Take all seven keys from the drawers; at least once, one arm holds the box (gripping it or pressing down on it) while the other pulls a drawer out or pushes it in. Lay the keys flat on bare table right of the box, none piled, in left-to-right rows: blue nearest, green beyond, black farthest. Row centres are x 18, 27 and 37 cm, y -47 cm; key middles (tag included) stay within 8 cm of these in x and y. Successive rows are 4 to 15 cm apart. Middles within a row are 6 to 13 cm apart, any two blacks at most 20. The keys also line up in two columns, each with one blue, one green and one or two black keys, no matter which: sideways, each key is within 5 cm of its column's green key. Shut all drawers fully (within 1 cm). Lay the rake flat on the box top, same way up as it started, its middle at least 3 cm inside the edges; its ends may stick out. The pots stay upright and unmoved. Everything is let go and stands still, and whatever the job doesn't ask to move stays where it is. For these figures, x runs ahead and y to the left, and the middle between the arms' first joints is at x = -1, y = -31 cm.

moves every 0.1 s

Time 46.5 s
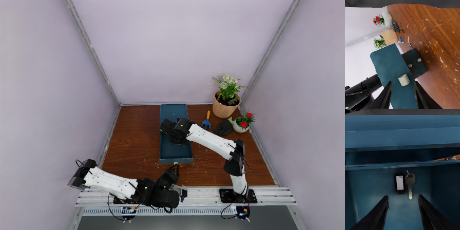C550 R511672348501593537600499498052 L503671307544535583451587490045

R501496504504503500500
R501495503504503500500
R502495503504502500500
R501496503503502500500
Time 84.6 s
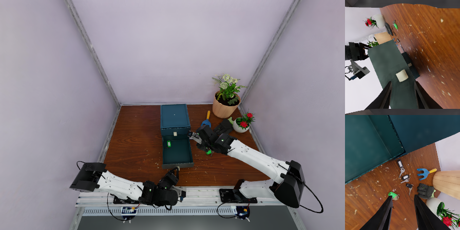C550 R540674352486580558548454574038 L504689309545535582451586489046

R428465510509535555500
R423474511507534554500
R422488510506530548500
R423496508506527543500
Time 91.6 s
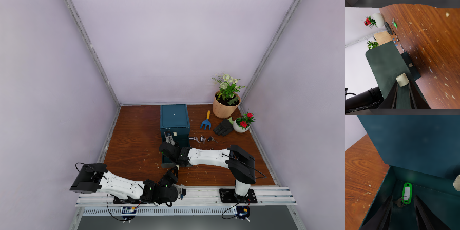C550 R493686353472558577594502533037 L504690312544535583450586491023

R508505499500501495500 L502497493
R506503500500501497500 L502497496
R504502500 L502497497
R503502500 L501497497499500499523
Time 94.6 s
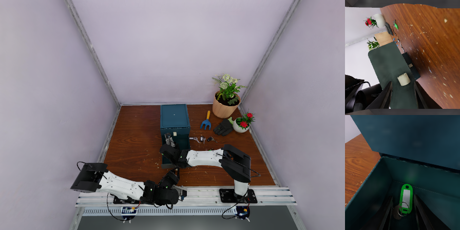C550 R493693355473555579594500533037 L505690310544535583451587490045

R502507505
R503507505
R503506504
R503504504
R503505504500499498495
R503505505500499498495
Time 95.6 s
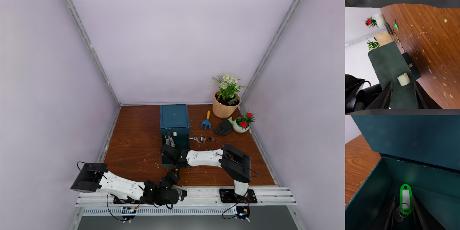C550 R493693355472554579594499533030 L505690310544535583451587490045

R503505504499500499495
R503505504499500499495
R503498503499500499507
R503492502
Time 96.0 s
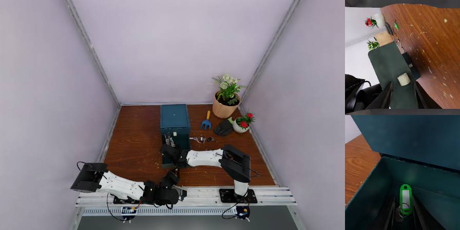C550 R493693355472554579594499533030 L505690310544535583451587490045

R504486496
R506481491
R507476484
R507471481
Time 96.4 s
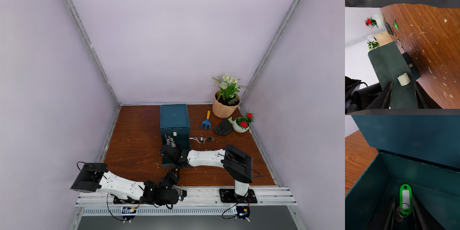C550 R495692354475557578594496533030 L505690310544535583451587490045

R503472485
R502477492501501504500
R503483498501501503500
R502485500501501503500
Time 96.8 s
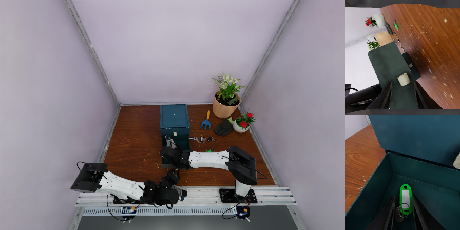C550 R495689350474557578594496534030 L505689310544535583451587490045

R501484500501501504500
R500484500502501504500
R500483500502501505500
R499483500502501505500
R499483500502501505500
R499483500502501505500
R499483500501501505500
R499483500501501505500
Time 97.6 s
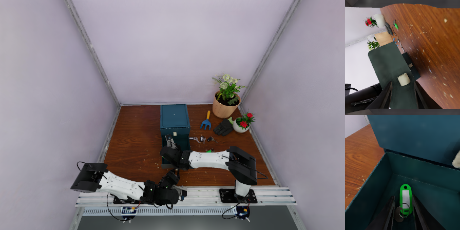C550 R496689350475558578594495534030 L505689310544535583451587490045

R499483500501501505500
R499483500502501505500
R498483500502500505500
R498484500502500504500
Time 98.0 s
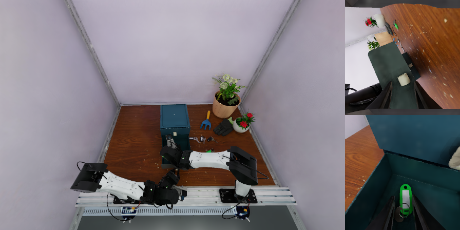C550 R496689350475557578594496533030 L505689310544535583451587490045

R498486500502500504500
R498487500501500504500
R498487500501500504500
R498487500501500504500
R498487500501500504500
R498487500501500504500
R498488500501500503500
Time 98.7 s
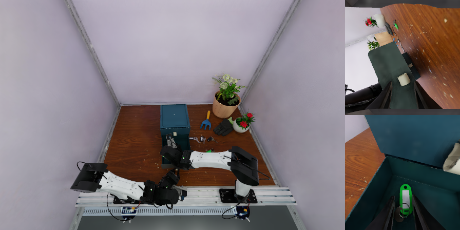C550 R496687350474556578594497533030 L505689310544535583451587490045

R498492500
R498496500
R498498500
R498498500
R498498500
R498498500
R498498500
R498498500
R498498500
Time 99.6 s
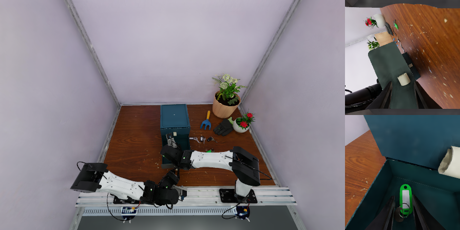C550 R496686350474556578594498533030 L505689310544535583451587490045

R498498500
R498499500
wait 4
R504496499500498501500
R508492498499497501500
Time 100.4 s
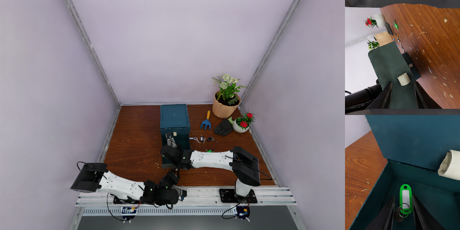C550 R495685350473555579594499533030 L505689310544535583451587490045

R517484496499495504500
R525481495498494505500
R533479495499493506500
R535477498499494508500
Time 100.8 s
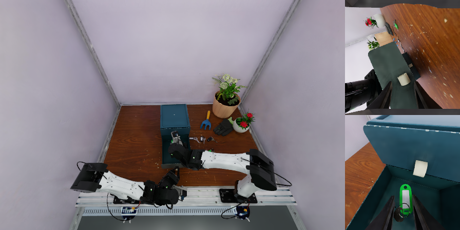C550 R503676347466554577593506537030 L505689310544535583451587490045

R538477499500494512500
R538475500501493515500
R542478503504494518500
R543479505506495521500
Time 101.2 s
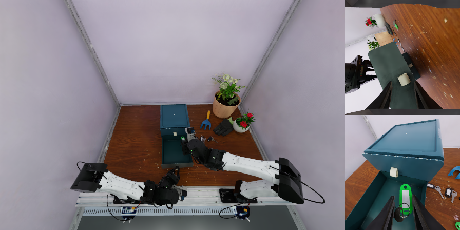C550 R519667348457546578590520538030 L505689310544535583451587490045

R548496507509496515500
R551510508511496509500
R543533508510493498500
R532547507510490491500
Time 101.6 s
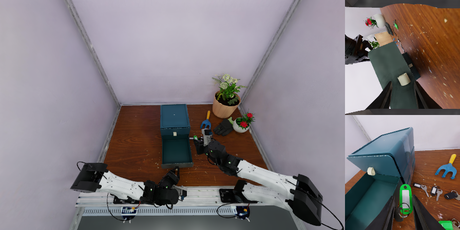C550 R539674350456537582590524538030 L505689310544535583451587490045

R518559505507486484500 L499500516
R512566503505483480500 L499500532
R509561503503485482500 L498502545
R509553503502487485500 L499504549
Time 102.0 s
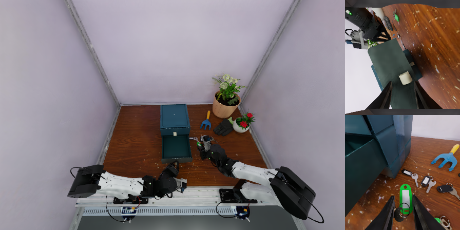C550 R546697352458550576589507545030 L504688321541535584453587487045

R508545499500490490500 L502504547500505501500
R508542496497493492500 L504504547500506501500
R504530495499494496500 L505505546501507501500
R501518496501496499500 L506505545501508501500
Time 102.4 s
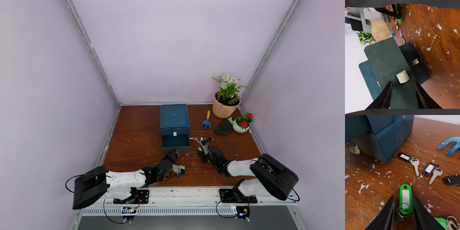C550 R549711351460558571587500549030 L502690338539536585451586485045

R500509498503496501500 L508502545501508500500
R500507499503497502500 L510496547501508498500
R500506498502497501500 L511493539501507497500
R501505498502497501500 L511493530502507497500
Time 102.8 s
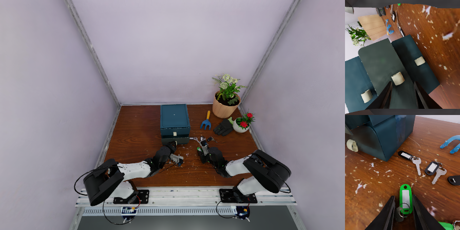C550 R548712351459557572587500550030 L501692353539538584450585485045

R502502497 L511493521502507497500
R502503496 L509494518502505497500
R503505495 L506495517501504498500
R503505496 L505496517501503498500
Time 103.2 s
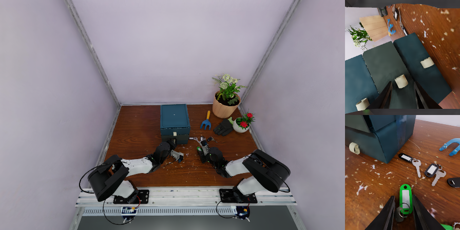C550 R548711352458555572587500550030 L503691358542537583450586487045

R503506495 L503497513501502498500
R503506495 L503498508
R504506495 L502498505
R504506495 L502498505
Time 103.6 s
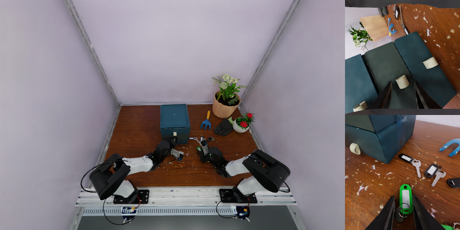C550 R548711352458555572587500550030 L503691359543537582450586488045

R504507495 L502498505
R504507495 L501498505
R504506495 L501498505
R504507495 L501499505
R504507495 L501499505
R504507495 L501499505
R504507495 L501498505
R504507495 L501499505
R504507495 L500499504
R504507495 L500498504
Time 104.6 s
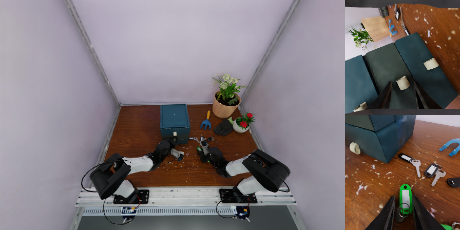C550 R549712351458555572586500550030 L504691360544537582450586488045

R502505495 L499498504
R500502497 L499498504
L499498504
L499498504
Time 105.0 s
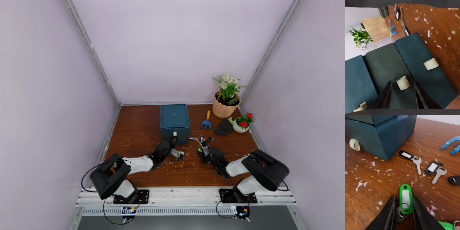C550 R549713351457555571586500552030 L504691360544537582450586488045

L499498504
L500498504
L500498503
L500498503
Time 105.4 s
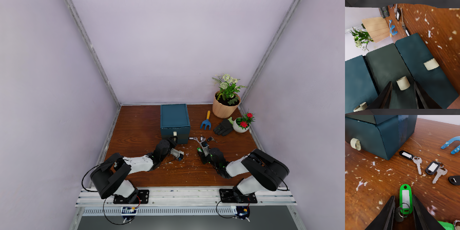C550 R549713351457555571586500552030 L504691360545537581451586488045

L499499502
L499498502
L499499502
R500500500499501500514 L496496493
R500500500499501500513 L492493483
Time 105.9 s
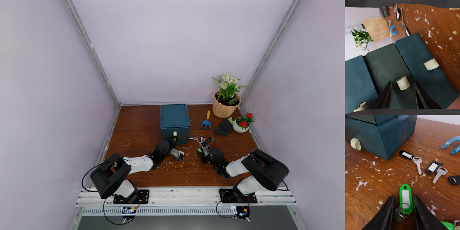C550 R549713350457555571585500552039 L504690360545536582451587489045

R500500500499500500508 L491494479500498497494
L490501476498496495494
R500494500 L493514479493493491493
R500487500 L494518484491490487500
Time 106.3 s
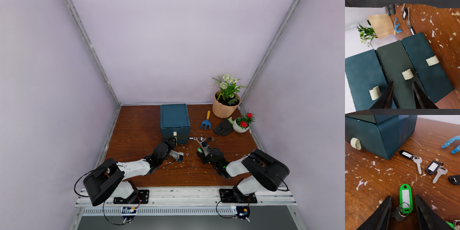C550 R549712350457555571585500552043 L502686356544532584458590488037

R500481501 L495514489491487481500
R499478501 L496513492491486479500
R500487501 L496515493491485478500
R501497500497501498500 L495514493491485477500
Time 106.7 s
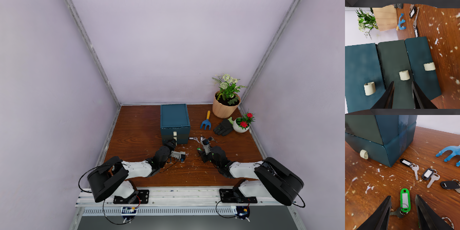C550 R549706351456553572585500552043 L502688355539529587478595478036

R501503499497501498500 L495513493491484476500
L495512493492484476500
L495513493492484476500
R499499501 L494513493492484476500
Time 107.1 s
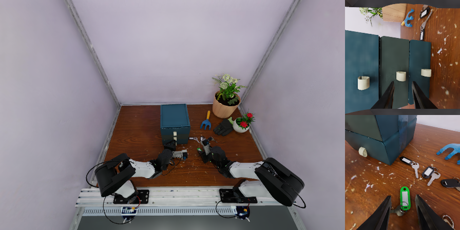C550 R549707350456555571585500552043 L503690354533527591504595470036

L493512493492484476500
R498498501 L494512493492484476500
R498497502 L494512494492484476500
R498497502 L495511494492484476500
